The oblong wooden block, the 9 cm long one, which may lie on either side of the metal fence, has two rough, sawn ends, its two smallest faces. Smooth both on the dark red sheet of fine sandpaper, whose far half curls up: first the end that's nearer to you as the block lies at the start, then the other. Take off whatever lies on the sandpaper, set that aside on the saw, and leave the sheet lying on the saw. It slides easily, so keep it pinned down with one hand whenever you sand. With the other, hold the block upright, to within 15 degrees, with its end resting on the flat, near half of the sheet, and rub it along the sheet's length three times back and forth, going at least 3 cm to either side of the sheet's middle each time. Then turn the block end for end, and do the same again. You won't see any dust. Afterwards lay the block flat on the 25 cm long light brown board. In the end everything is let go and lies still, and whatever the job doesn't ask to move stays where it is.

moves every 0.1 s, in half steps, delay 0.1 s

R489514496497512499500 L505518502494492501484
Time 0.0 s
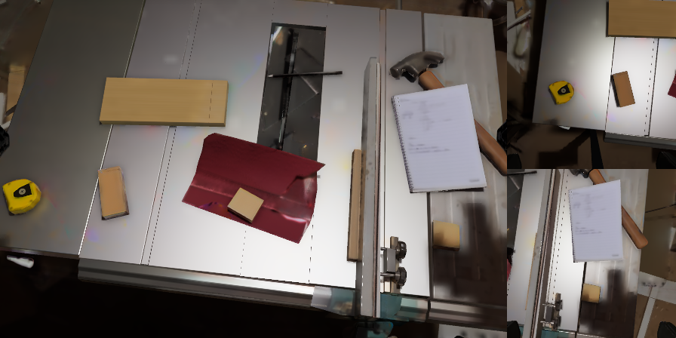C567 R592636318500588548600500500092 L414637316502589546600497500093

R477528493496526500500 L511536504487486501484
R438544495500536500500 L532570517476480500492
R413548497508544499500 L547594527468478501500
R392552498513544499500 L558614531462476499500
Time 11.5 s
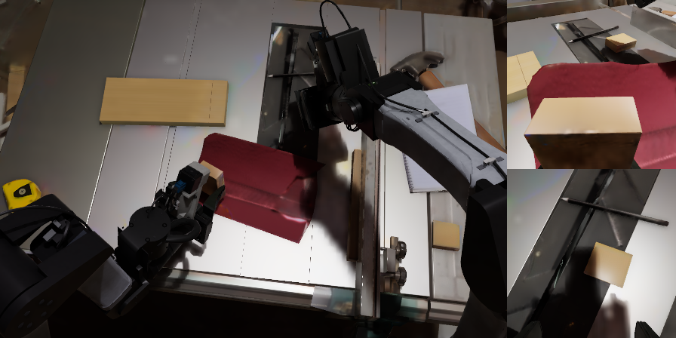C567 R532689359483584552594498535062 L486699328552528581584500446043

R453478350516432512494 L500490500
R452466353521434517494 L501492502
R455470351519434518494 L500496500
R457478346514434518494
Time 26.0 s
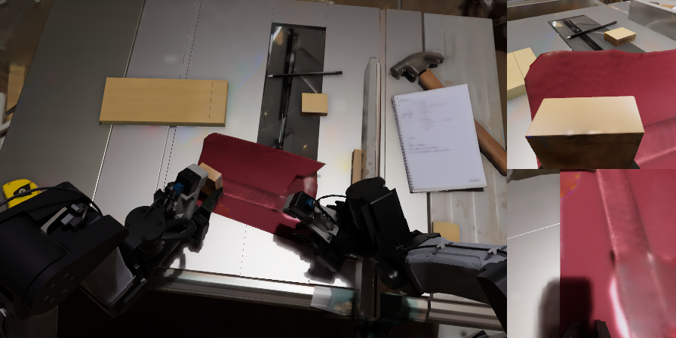C567 R522711310434567533543499590013 L484703329554528580582502444042

R542560462482504480500 L467364519490440487500
R542558462482506480500 L471360513483424481500
R542560462482506480500 L480368513480414474500
R542560462482506480500 L480408505468412473500
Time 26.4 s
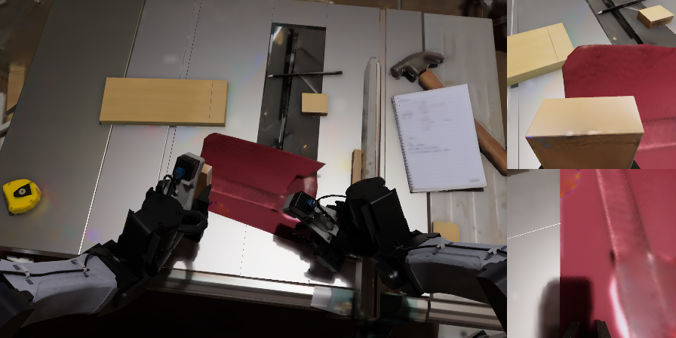C567 R522711310434567533543499590013 L479697326529551581593504465043

R542560462482506480500 L484428498464410468500
R542560462482506480500 L488442492461410463500
R542560462482506480500 L493456490458410460500
R542560462482506480500 L492476482455410459500
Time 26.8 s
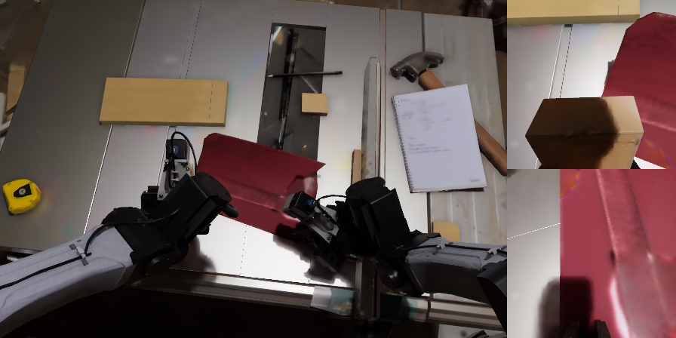C567 R522711310434567533543499590013 L472694320493577564600506505043

R542558462482506480500 L494490476452412456500
R542558462482506480500 L495500478452410451500
R542558462482506480500 L498508477449410450500
R542560462482506480500 L507516482453412449500
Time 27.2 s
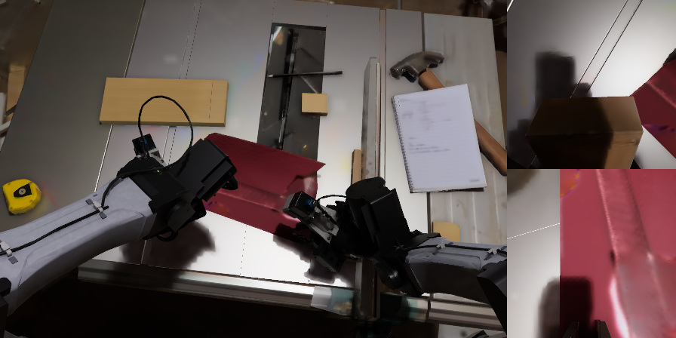C567 R522711310434567533543499590013 L465696313479593529588506546043

R542560462482506480500 L515520485456412445500
R542560462482506480500 L517530494466420449500
R542560462482506480500 L516536502472428453500
R542560462482506480500 L515536509486454469500
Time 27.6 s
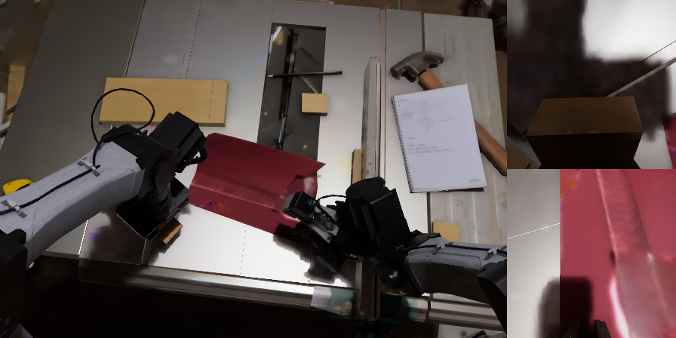C567 R522711310434567533543499590013 L462703310492600499562506578043

R542558462482506480500 L508540503495478485500
R542558462482506480500 L510532502501492493500
R542560462482506480500 L507524506504494494500
R542560462482504480500 L507514506502494495500
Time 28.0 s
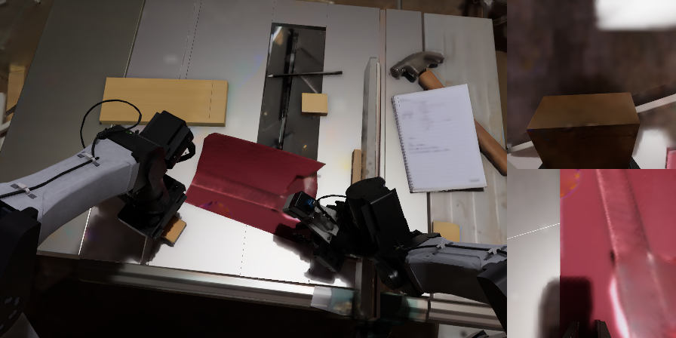C567 R522711310434567533543499590013 L463710311501600495552504585042

R542560462482506480500 L503510501501494497500
R542560462482506480500 L502506499501494497534
R542560462480506480500 L502504499501496497534
R542560462482506480500 L503498501501496497517
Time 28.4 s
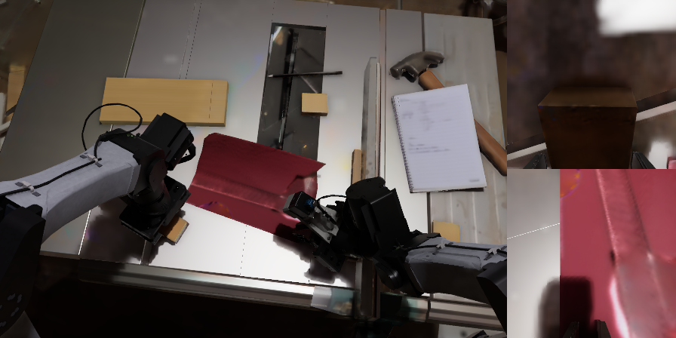C567 R522711310434567533543499590013 L463712311501600495552504585067

R542560462482506480500 L506496504503496497500
R542560462482506480500 L506496504503496497500
R542560462482506480500 L504496505
R542560462482506480500 L508474507505500496500
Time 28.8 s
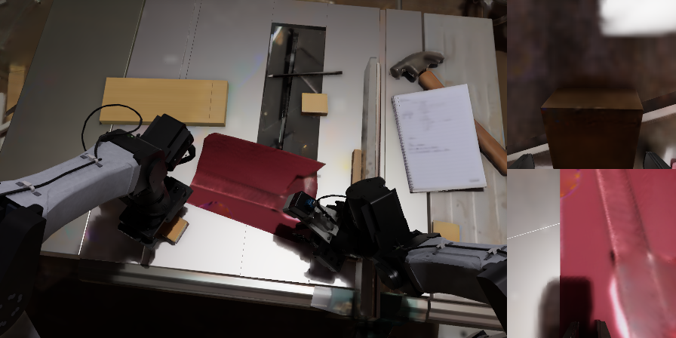C567 R522711310434567533543499590013 L463712311501600494552504586075

R542560462482506480500 L509450511506506495500
R542560462482506480500 L511420515506538493500
R542560462482506480500 L513392520509570490500
R542558462482506480500 L515406528511612486500
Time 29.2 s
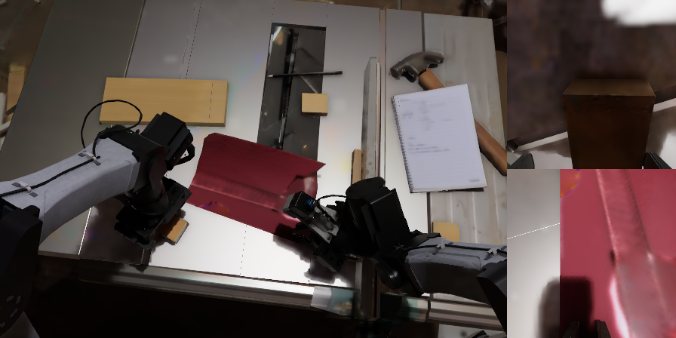C567 R522711310434567533543499590013 L462708309499600490557508582075

R542558462482506480500 L511434524512644488500
R542558462482506480500 L506458517509660491500
R542558462482506480500 L503464516510666493500
R542560462482506480500 L501464522512668492500
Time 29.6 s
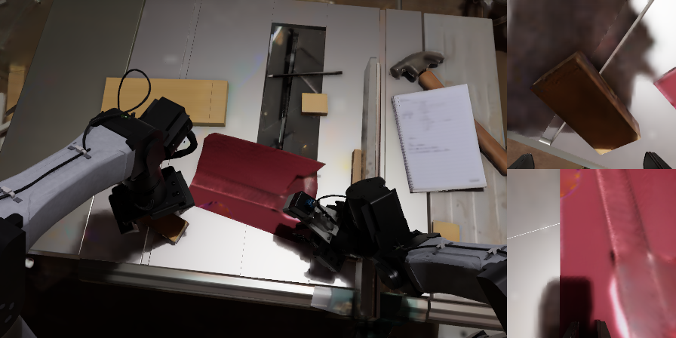C567 R522711310434567533543499590013 L463701311500600490595503532075

R542560462482506480500 L500466520511668495500
R542560462482506480500 L498468521507670497500
R542560462482506480500 L499468522505670498500
R542560462482506480500 L495472524501670502500
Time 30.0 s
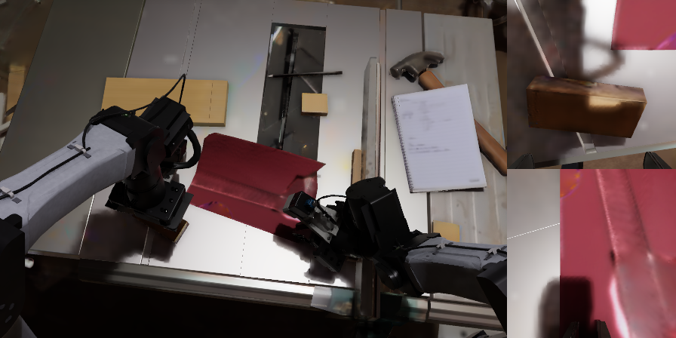C567 R522711310434567533543499590013 L461700311497600491590499456075

R542560462482506480500 L494476520497670508500
R542558462482506480500 L493482518496668515500
R542558462482506480500 L492486517495668518500
R542558462482506480500 L494486516497662517500
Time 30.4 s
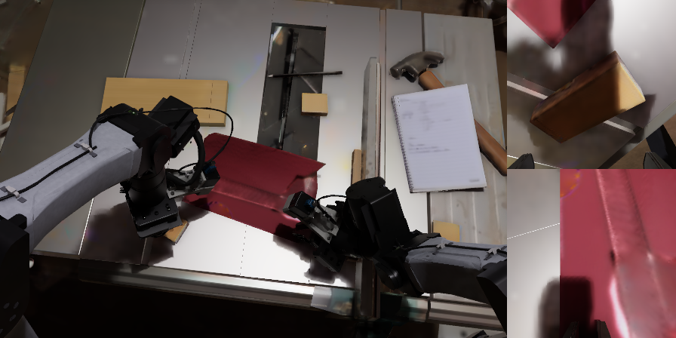C567 R522711310434567533543499590013 L460699312488599493531497405075

R542560462482506480500 L493486514498656516500
R542560462482506480500 L497488512504618509500
R542560462482506480500 L500484509508582503500
R542558462482506480500 L502476510509548500500
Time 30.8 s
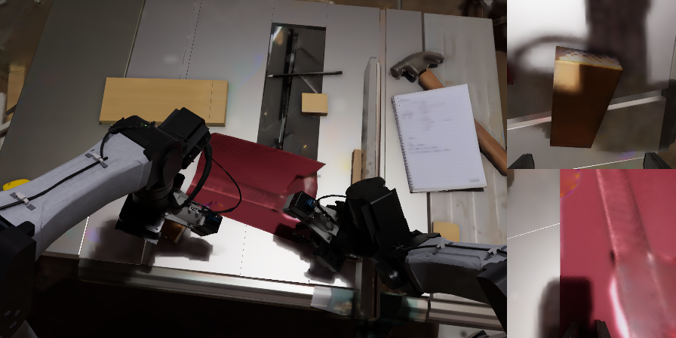C567 R522711310434567533543499590013 L459700313480598501466494406075

R542558462482506480500 L504476505508530499500
R542560462482506480500 L504480505506518499500
R542560462482506480500 L504480505506512499500
R542560462482506480500 L504480505508510499500
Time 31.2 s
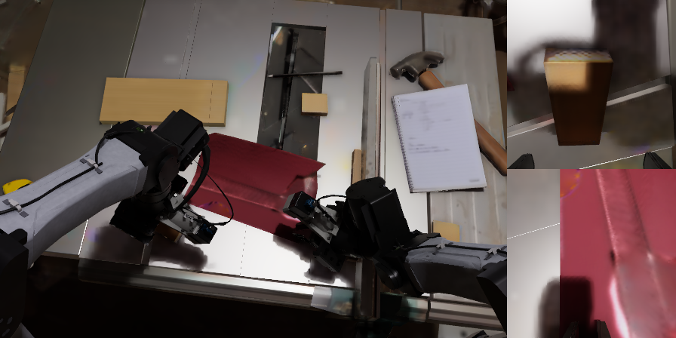C567 R522711310434567533543499590013 L459700313481598504454494411075

R542558462482506480500 L507480506508508499500
R542558462482506480500 L504482505506506499500
R542558462482504480500 L503490503
R542560462482506480500 L501494502
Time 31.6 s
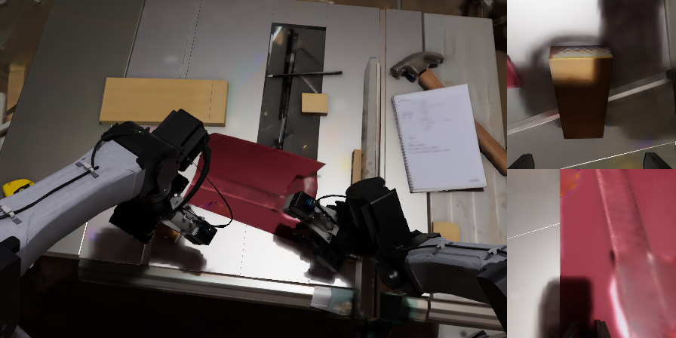C567 R522711310434567533543499590013 L460698314481598507451497413075

R542560462482506480500 L502496504
R542560462480506480500 L501496502
R542560462482506480500
R542560462482506480500
R542560462482506480500
R542560462482506480500
R542560462482506480500
R542560462482506480500
R542560462482506480500
R542558462482506480500
R542558462482506480500
R542558462482506480500
R542560462482506480500
R542560462482506480500
R542560462482506480500 L500508500501500502500
R542560462482506480500 L497518497502500504500
R542558462482506480500 L494536496501500508500
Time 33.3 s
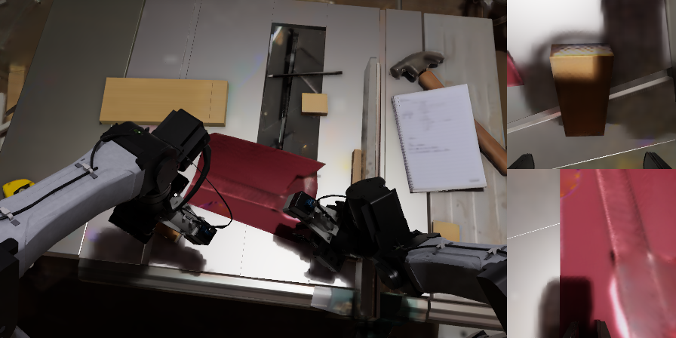C567 R522711310434567533543499590013 L460698314481598508450498413075

R542558462482506480500 L489554490500502511500
R542560462482506480500 L486564482497500512500
R542560462482506480500 L484568479493500514500
R542560462482506480500 L485564481492498512500
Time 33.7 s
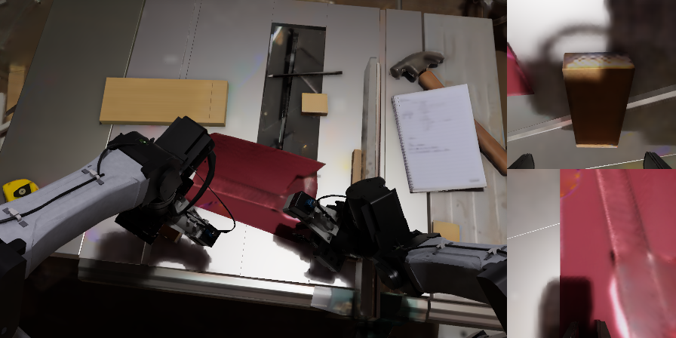C567 R522711310434567533543499590013 L461702316481597514448502414075

R542558462482506480500 L485560481491498510500
R542560462482506480500 L484554483491496509500
R542560462482506480500 L486552482491498509500
R542558462482506480500 L485544481491498509495
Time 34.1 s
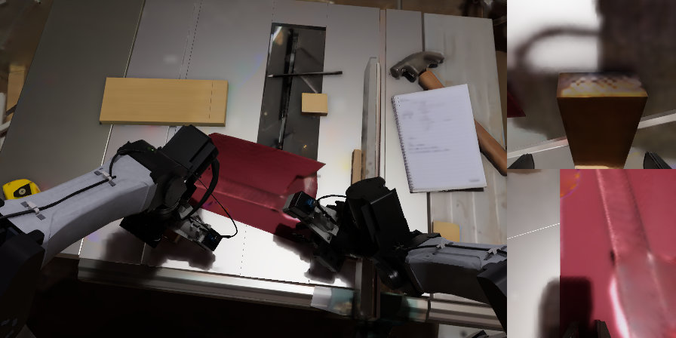C567 R522711310434567533543499590013 L462707316480597515448503415075

R542558462482506480500 L482536480491498509495
R542560462482506480500 L482530480491498509494
R542560462482506480500 L485530481493498508494
R542558462482506480500 L485530481493498508494
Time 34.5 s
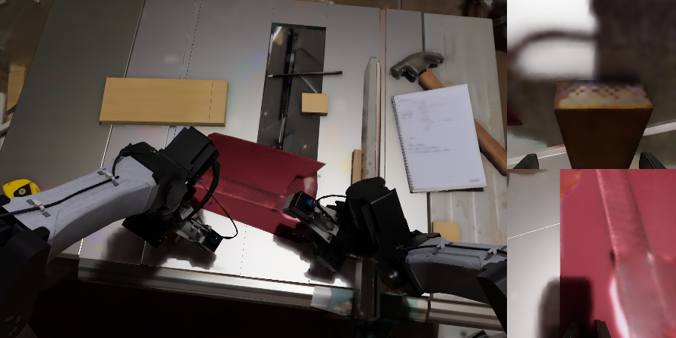C567 R522711310434567533543499590013 L462708316480597515448502415068

R542558462482504480500 L482530480491498509494
R542560462482506480500 L486522484492498506494
R542560462482506480500 L491512491495498504494
R542560462482506480500 L496506495498498501494
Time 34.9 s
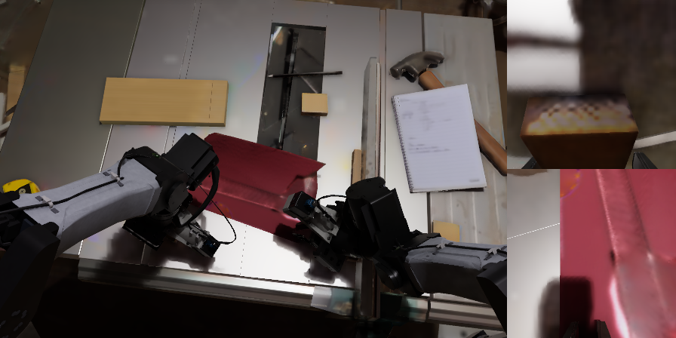C567 R522711310434567533543499590013 L460711314478597512448498414059

R542560462482504480500 L497504499500498500494
R542560462482506480500 L499502498498498501494
R542560462482506480500 L500500500500500500494
R542560462480506480500 L501500502500500500494
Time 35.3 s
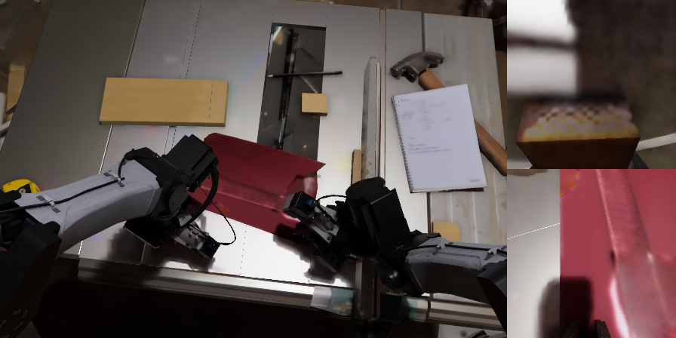C567 R522711310434567533543499590013 L460712314477597511449498414052

R542560462482506480500 L501500502500500500494
R542560462482504480500 L500500500500500500494
R541560460482506480500 L503500501499500498494
R541560460482506480500 L502500499499500498494
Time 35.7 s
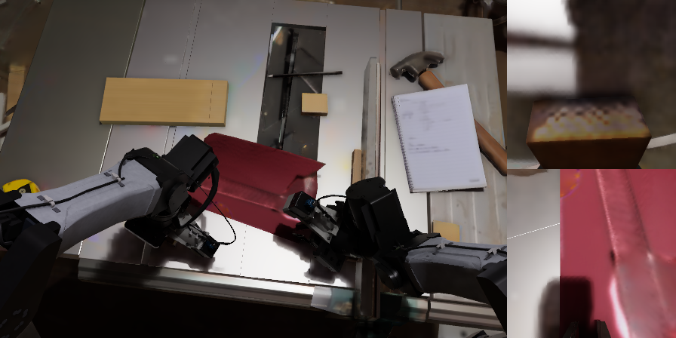C567 R522711310434567533543499590013 L460712314477597511449498414043

R542560462482506480500 L503500501499500498495
R540558462482506480500 L500500500499500498495
R540558462482506480500 L509482500500498496507
R542560462482506480500 L516462502500498491500
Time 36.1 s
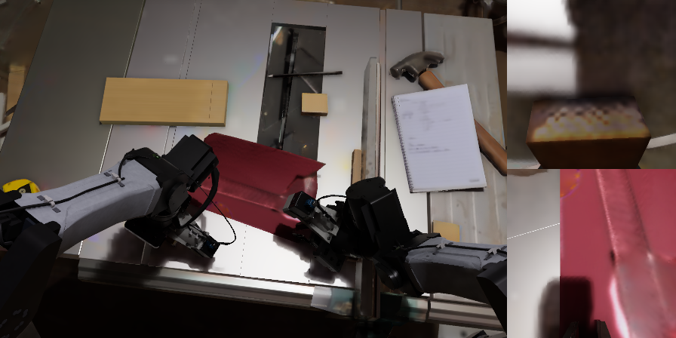C567 R522711310434567533543499590013 L460712314477597511449498414043

R542560462482506480500 L524434500490480474500
R542560462482506480500 L537408503485462452500
R542560462482506480500 L542398512484444435500
R542560462482506480500 L542398512485434428500
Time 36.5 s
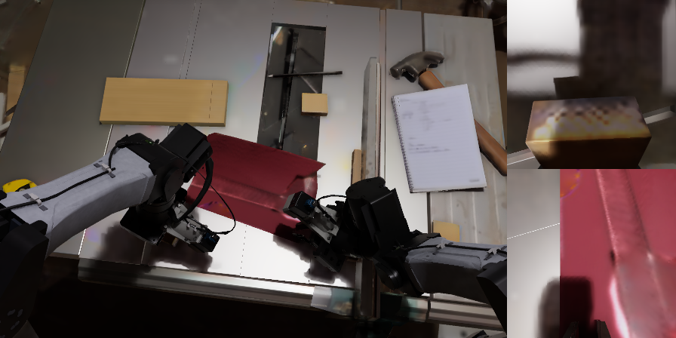C567 R522711310434567533543499590013 L460705312484599500458493409043

R542560462482506480500 L548408509484430426500
R542560462482504480500 L553414507484428426500
R542558462482506480500 L562424512489428426500
R542560462482506480500 L566432516492426429500
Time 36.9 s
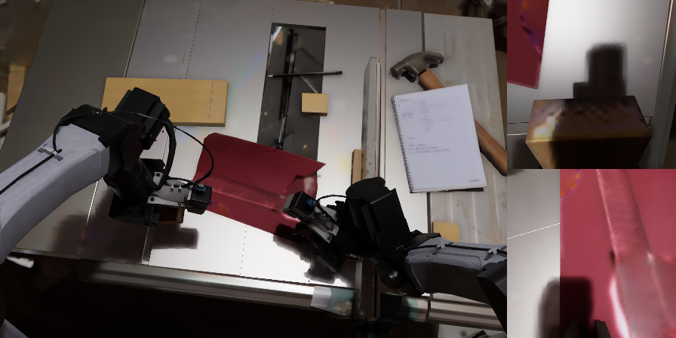C567 R522711310434567533543499590013 L463696313517598492492493401043

R541560460480506480500 L566452514496424432500
R542560462482506480500 L557474505493422435500
R542560462482506480500 L549486507497422440500
R542560462482506480500 L542490512502420442500
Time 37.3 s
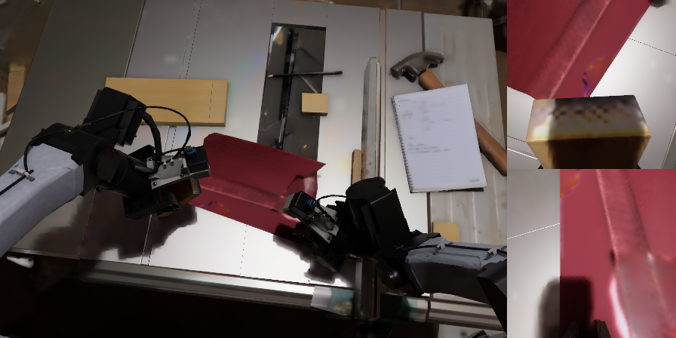C567 R522711310434567533543499590013 L472693319548587511528497404043

R542560462482506480500 L538496520511420447500
R542558462482506480500 L535504524517420451500
R542560462482506480500 L528516524524424456500
R542560462482504480500 L519526529530424460500
